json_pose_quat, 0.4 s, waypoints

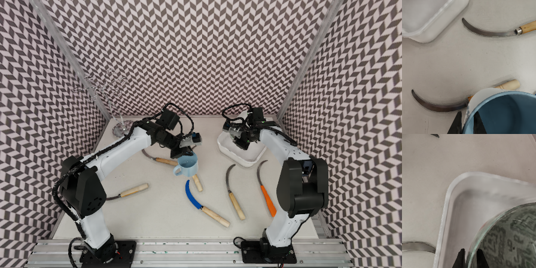R 444 -221 144, 41 34 -84, 86 -46 23, 10. L 351 -4 180, 6 -62 -79, -100 -3 -5, 11. Camera -42 -58 798, 63 1 -78, 0 -100 -1
{"right": {"position": [0.444, -0.221, 0.144], "rotation": [0.036, -0.809, -0.517, -0.277], "gripper": 0.010}, "left": {"position": [0.351, -0.004, 0.180], "rotation": [0.210, 0.674, -0.663, 0.250], "gripper": 0.011}}

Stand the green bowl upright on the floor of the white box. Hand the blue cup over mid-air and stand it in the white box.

{"right": {"position": [0.535, -0.305, 0.136], "rotation": [0.015, -0.790, -0.524, -0.319], "gripper": 0.000}, "left": {"position": [0.339, -0.003, 0.174], "rotation": [0.232, 0.674, -0.665, 0.222], "gripper": 0.000}}
